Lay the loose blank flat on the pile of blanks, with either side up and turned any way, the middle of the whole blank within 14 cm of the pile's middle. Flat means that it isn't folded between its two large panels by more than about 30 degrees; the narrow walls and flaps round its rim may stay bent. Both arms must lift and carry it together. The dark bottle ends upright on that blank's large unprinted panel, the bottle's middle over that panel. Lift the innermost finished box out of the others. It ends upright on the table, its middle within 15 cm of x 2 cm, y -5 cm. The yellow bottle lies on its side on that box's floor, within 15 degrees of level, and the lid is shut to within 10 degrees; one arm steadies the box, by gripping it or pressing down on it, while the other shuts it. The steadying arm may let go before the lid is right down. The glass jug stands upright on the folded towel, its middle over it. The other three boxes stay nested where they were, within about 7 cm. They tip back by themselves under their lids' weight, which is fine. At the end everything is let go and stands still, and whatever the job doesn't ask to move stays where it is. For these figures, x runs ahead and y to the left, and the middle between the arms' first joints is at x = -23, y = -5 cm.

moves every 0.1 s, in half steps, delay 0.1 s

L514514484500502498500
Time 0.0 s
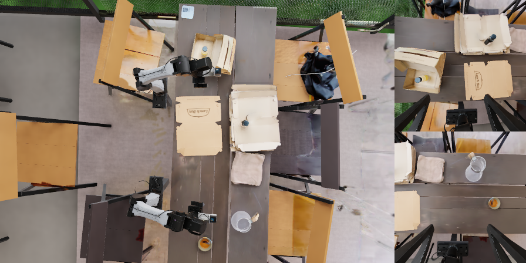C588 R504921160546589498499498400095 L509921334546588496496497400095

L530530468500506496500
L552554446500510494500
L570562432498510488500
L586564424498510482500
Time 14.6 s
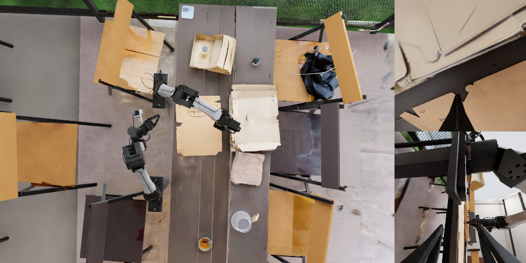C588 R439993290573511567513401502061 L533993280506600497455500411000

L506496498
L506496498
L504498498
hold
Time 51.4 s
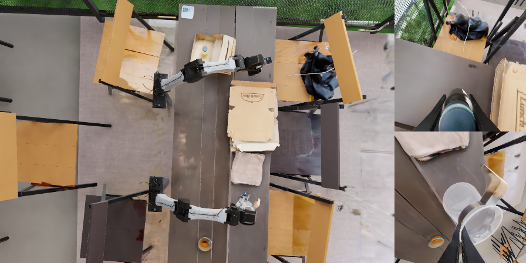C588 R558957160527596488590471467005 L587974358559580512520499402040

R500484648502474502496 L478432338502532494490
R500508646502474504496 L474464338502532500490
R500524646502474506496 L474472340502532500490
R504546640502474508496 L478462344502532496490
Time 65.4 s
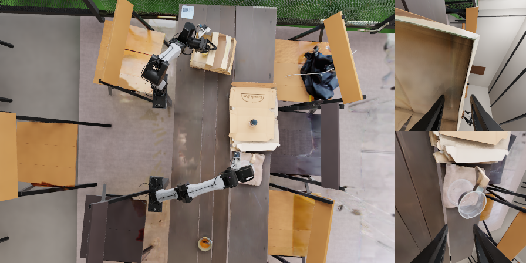C588 R554952210529596500596471499046 L519954381595526480525403496046

L438470498538502520520
L454478482550504530511
L462494480554500538500
L466514484554496542500
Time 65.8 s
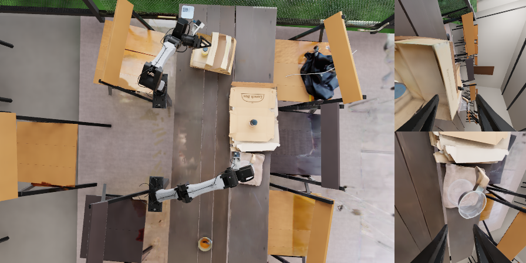C588 R554952210529596500596471499046 L511945382593533487530408476065

L468524490556494544500
L472534496558492546500
L472538500562492544500
L470558504564490544500
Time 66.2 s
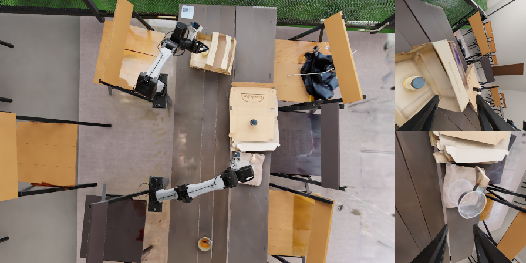C588 R554952210529596500596471499046 L507945380586550502545425451065

L466582506562488546500
L468602512562488546500
L470602520566488542500
L472598526570486538500
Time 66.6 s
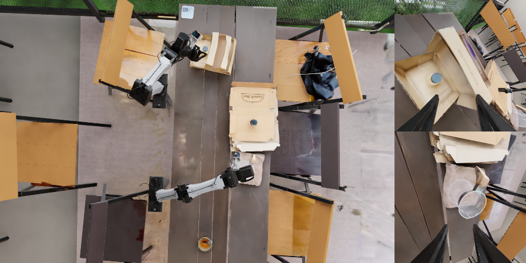C588 R554952210529596500596471499046 L502958376573565521558457431065

L472588530572486536500
L478566536566486528500
L482546540560486522500
L490516538544488512500
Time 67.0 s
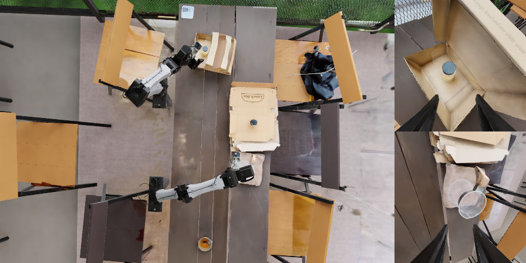C588 R554952210529596500596471499046 L499973375562569538563485424065

L494498532530490506500
L498490526520490500500
L498496518512492500500
L498500510508494500500
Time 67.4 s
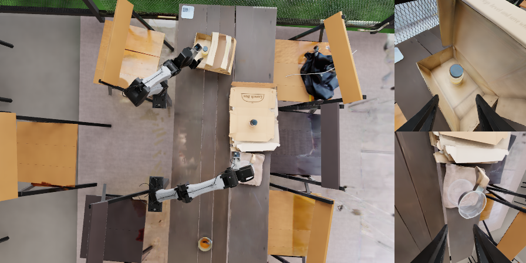C588 R554952210529596500596471499046 L498973378559565548565497424065

L496504506506496502500
L496506504
L498506502
hold
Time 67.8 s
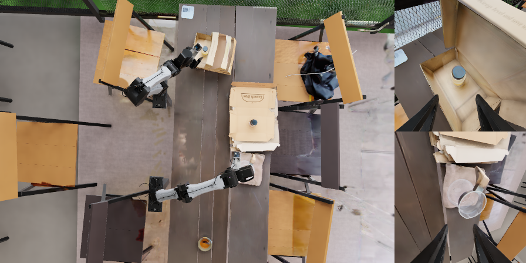C588 R554952210529596500596471499046 L498973379558563551566499425066

hold
hold
hold
L514518510500500498500
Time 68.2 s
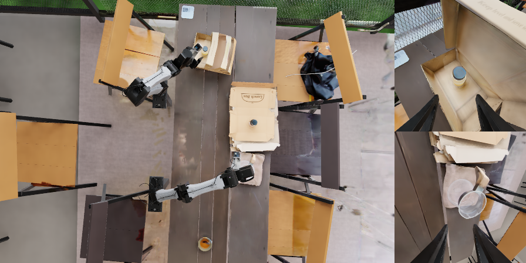C588 R554952210529596500596471499046 L498973380558563552567500425066

L528532522502502496500
L542542534504502494500
L550534540508504488500
L552514544512504484500
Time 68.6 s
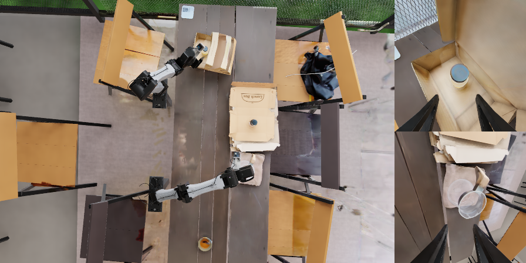C588 R554952210529596500596471499046 L501982382556566550566500425066

L550502542514504482500
L540496530512504484500
L532496522508504488500
L522494512504504492500
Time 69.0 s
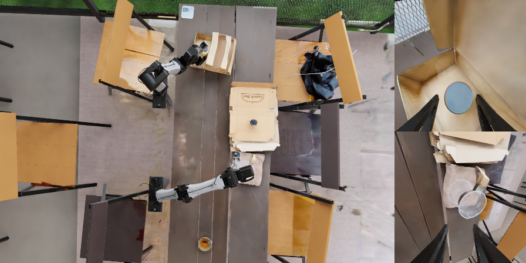C588 R554952210529596500596471499046 L507985387560560553566501425066

L514494508
L510494504498504496461
L508494504498504498461
L510494502498504498479
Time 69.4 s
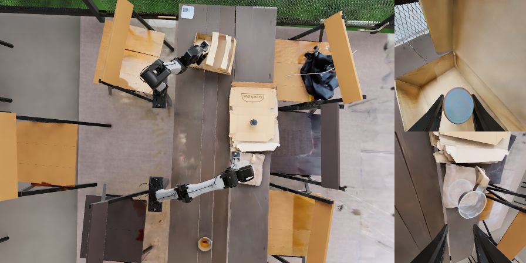C588 R554952210529596500596471499046 L508986388561558553565501424043

L510492502498502498490
L508494502498502498490
L506494504500502498490
L504494502
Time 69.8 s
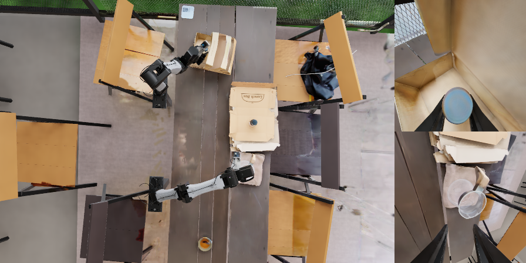C588 R554952210529596500596471499046 L509985388562559552564500423037

L502496502
L500480504
L498464504
L498448502
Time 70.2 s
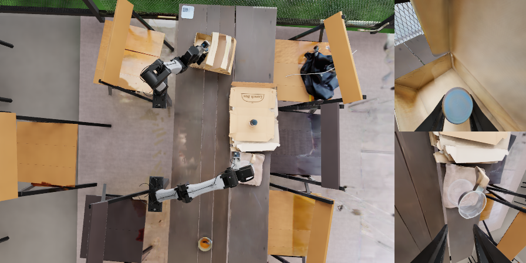C588 R554952210529596500596471499046 L509984388562559551564500423037

L498436502
L496438500
L492444498
L490432494
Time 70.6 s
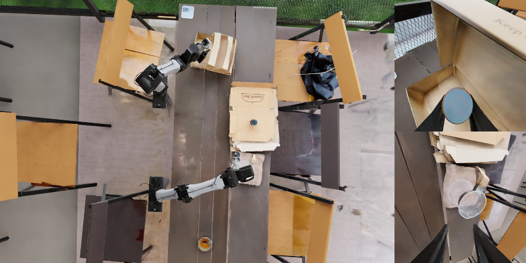C588 R554952210529596500596471499046 L510974389564556553564500423037

L488416494
L488398494
L486392492
L484438490494498506490
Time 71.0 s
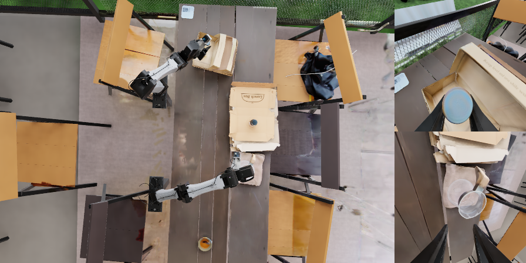C588 R554952210529596500596471499046 L511958389565555553564500423037

L482484488492498508490
L482520488492498510490
L486520492494498508490
L490510496
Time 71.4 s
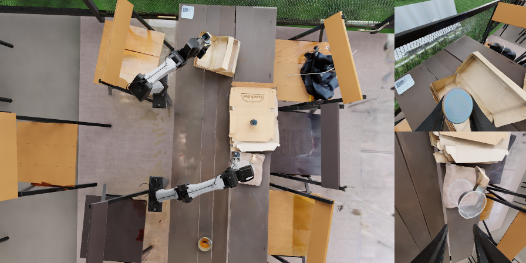C588 R554952210529596500596471499046 L510952389563557552564500423037

L494504498
L494502500
L496500500
L496498502
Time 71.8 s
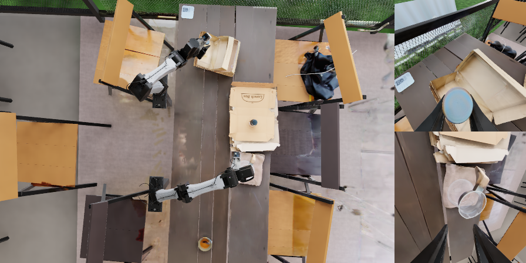C588 R554952210529596500596471499046 L510953388563558552564500423037

L496500502
hold
hold
hold
hold
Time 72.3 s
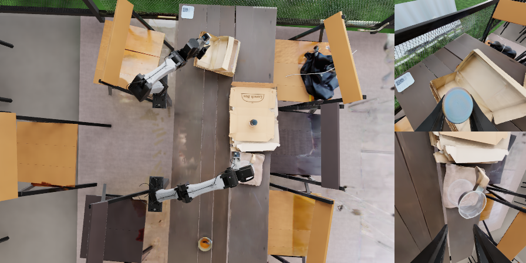C588 R554952210529596500596471499046 L509953388563558552564500423037

hold
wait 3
L502488472500508498490
L504478442500516498490
L510482394500528500490
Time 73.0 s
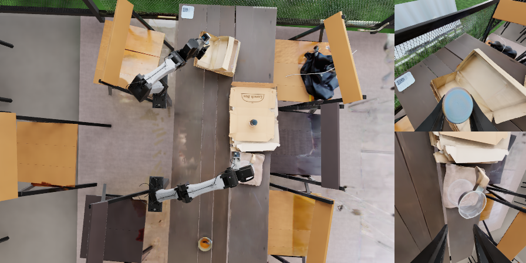C588 R554952210529596500596471499046 L508951386563557552564500423037

L514496356498538502490
L512532338494542506490
L506558338494540510490
L504568344494538510490
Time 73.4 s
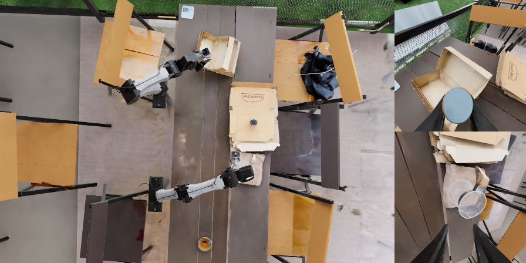C588 R554952210529596500596471499046 L512949365575554538545501411037

L504566348494536508490
L504558354496534506490
L508552356498532504490
L510554360498530500490
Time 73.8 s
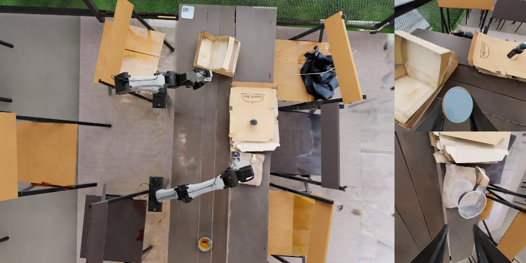C588 R554952210529596500596471499046 L512960337579559517520501402037

L514556364498526498490
L516566374498524496490
L522570378496522492490
L522566404494516490490
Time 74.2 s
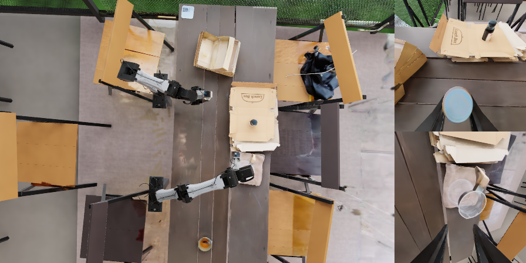C588 R554952210529596500596471499046 L512973313578562499497502400037

L524552422492510486490
L528534452490502482490
L526532470490500482490
L520514484492498484490
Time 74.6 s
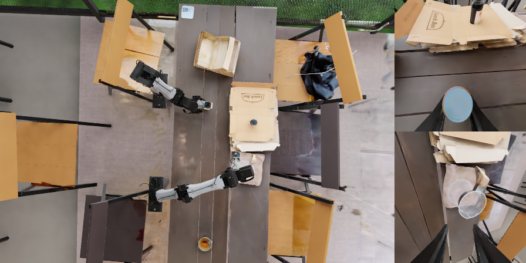C588 R554952210529596500596471499046 L513988302578563494490503401037

L516496486492498486490
L506498492496500494490
L504498492
L500502494
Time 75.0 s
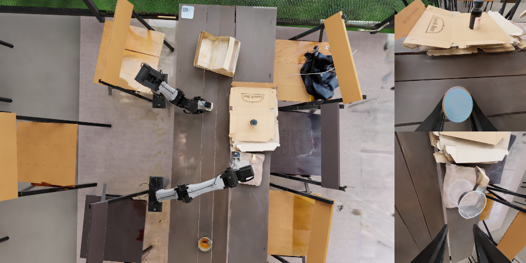C588 R554952210529596500596471499046 L515987301581558492490500400037

L498506496
L498506496
L498506498
hold
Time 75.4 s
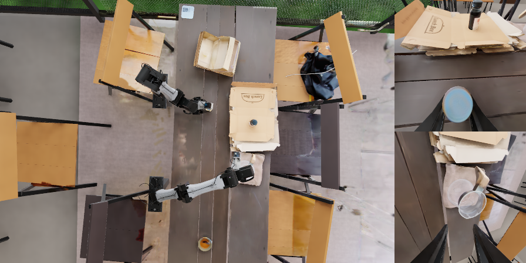C588 R554952210529596500596471499046 L515988301581558492490500400037

hold
hold
hold
R488484516508500500530 L500500500500500500534
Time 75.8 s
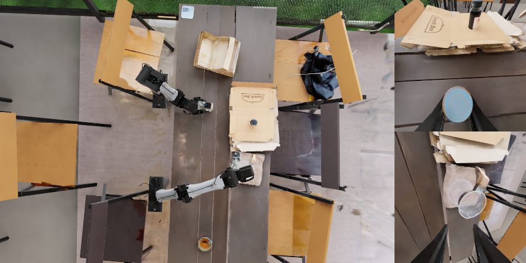C588 R554952210529596500596471499046 L515988301581558492490500400037

R478466532516502500530 L500500500500500500534
R456444564532506498515 L478480502502500502522
R438422590548508494500 L458460504
R422440612562510492500 L440430518504500506477
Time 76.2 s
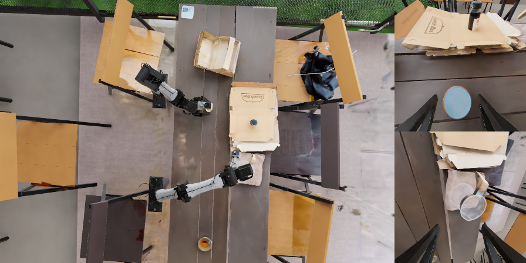C588 R551950214528596505596472496075 L514985300582557491490499401070

R422462624572512490500 L428424536512498514476
R432496632578514488500 L468450580524500536487
R450514642582516484500 L512476616534502552500
R460518646584516482500 L534498644534508562500
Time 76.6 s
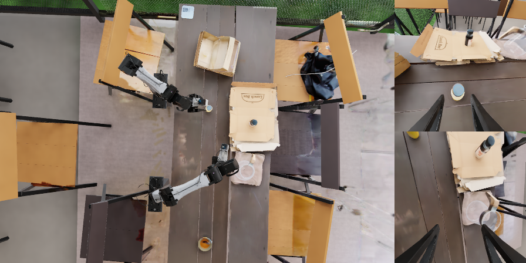C588 R534949230529591529596475484075 L511967306584554493493498400047

R464508650586516480500 L526504628526526562500
R468492652588518478500 L512486610508538550500
R466482650590518478500 L508464604496540534500
R466484648592518478500 L498456600490540522500
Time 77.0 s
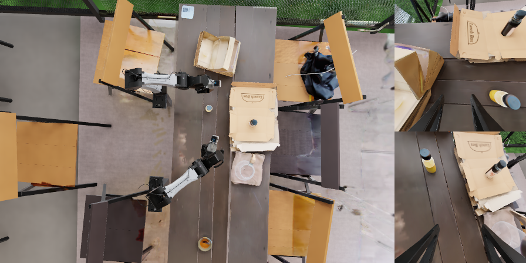C588 R521962249533578553593480471075 L519965335566575506498509400047

R464488642592518478500 L492454596486538514500
R468498634590518478500 L484460572484536506500
R476512626586520480500 L482462552482532500500
R484532608578520482500 L484476510484530498500
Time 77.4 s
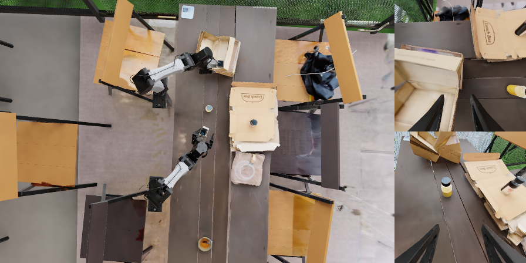C588 R509972269539556573591488461075 L520958357561579500492506400047

R486538592574520484500 L488482486486524498500
R494514572568518482500 L492488472490520498500
R498492558564518482500 L496488474490514496500
R508456534552514482500 L498486480492512496500
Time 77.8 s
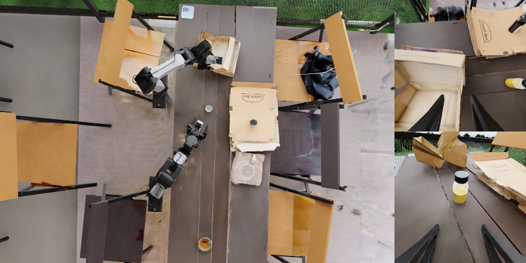C588 R502992283545537582588497453075 L519957359561579493485503401047

R516438522540512484500 L498486482492510496500
R520430512532510488500 L498486486494508498500
R518444508524508490500 L500488492496504498500
R512460504518504494500 L498494498
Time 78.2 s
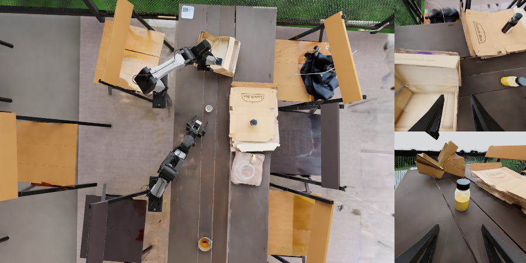C588 R503989286549526583587498450075 L519956356561578488480500402047

R510468502514504494500
R508476502510502496500
R506484500508502496500
R504492500
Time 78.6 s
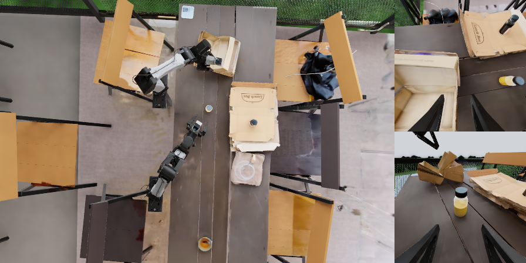C588 R504985286550520584586499449075 L518955356561578487480499402047

hold
R500504498
R500508498
R498508500
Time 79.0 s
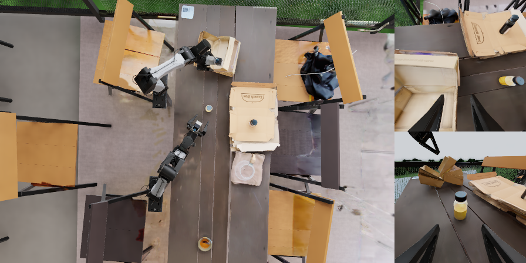C588 R504983286551517584586499448075 L518955356561578487480499402047

R498508500
R498508500
R500508498
R500506498
R500504500
hold
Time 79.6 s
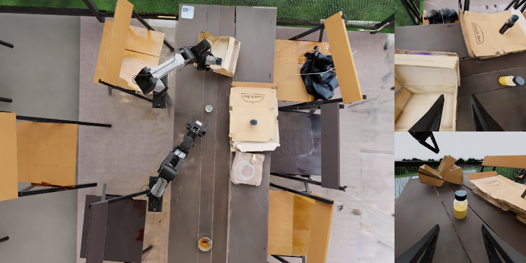C588 R504984286551518584586499448075 L518955356561578487480499402047

hold
R514506522 L516516498
R528510546 L530534494
R540514566 L542550492
R542520570 L546568488
R528522546494500504500 L534554492
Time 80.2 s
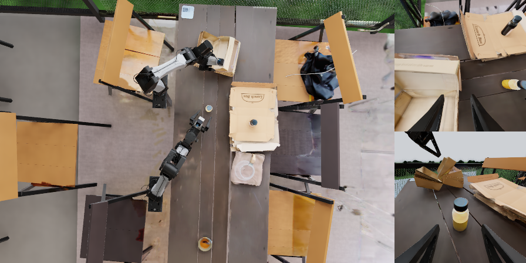C588 R509984295551515585586499448075 L522958356562577487480500402047

R522526538492500504500 L532544494
R522526536492500504500 L532538494
R522522536494500504500 L528540492
R518520528494500504500 L520542492
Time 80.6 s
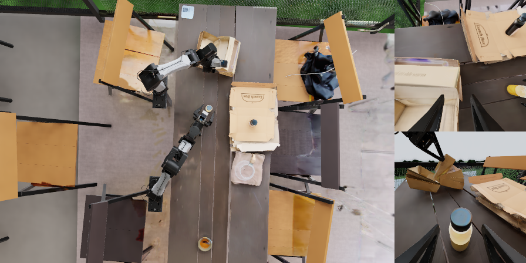C588 R514985302551516585586499448075 L527963355563577487480500402047

R506516512494500504500 L512532494
R502514504 L506524496
R500512500496500502460 L502520494498500504460
R500508500498500502460 L500522492498500504460
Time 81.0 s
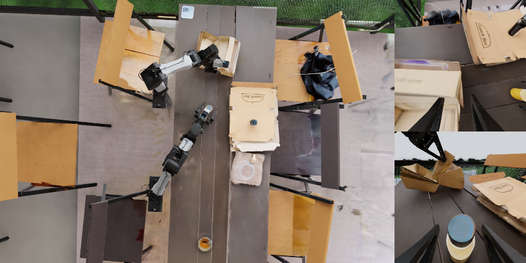C588 R515987305551517584586499448066 L529965355563576488480501402037

R500506500498500500470 L500522492498500504474
R500506500498500500488 L498522492498500506495
R500504500498500500489 L498520494
R500504500498500500489 L496518494
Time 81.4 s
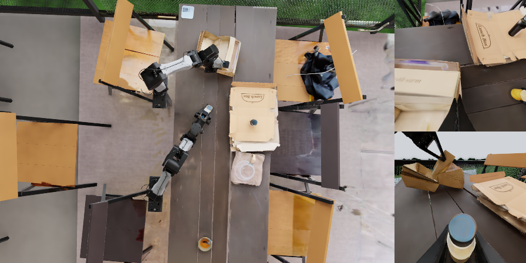C588 R515987305551518584586499448038 L530965355564576488481501402001

R500504500 L494514496
L492512498
R500478498 L496494496
R500452498 L502476496
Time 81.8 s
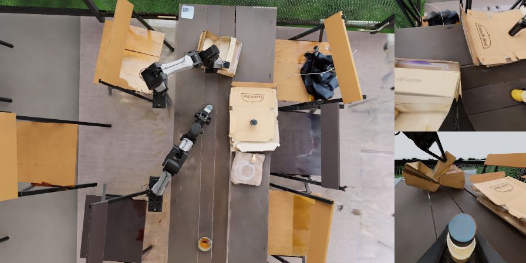C588 R515987305551518584586499448037 L530966355564576488480501402001

R500410498 L504454496498498502500
R498370498 L508432496
R498374498 L500408500496500484500
R498398498508500496490 L490392504496500472500
